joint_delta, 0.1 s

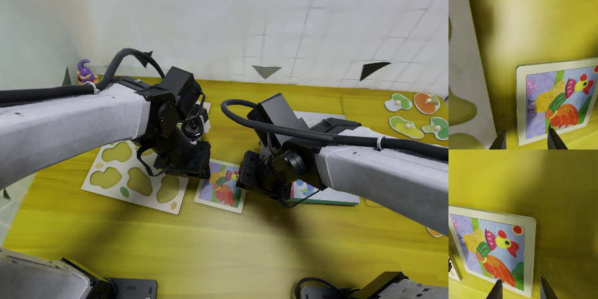R joints 33 89 44 -31 -15 47, 218 -35 35, 6 36 -93, -20 -91 -36, 32. L joints -23 97 54 -45 18 -12, 239 70 38, -7 -30 -95, -19 -93 31, 35. Camera 52 0 549, 44 3 -90, 4 -100 -1

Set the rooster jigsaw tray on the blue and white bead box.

R507502495509505510499 L494504495511500494500
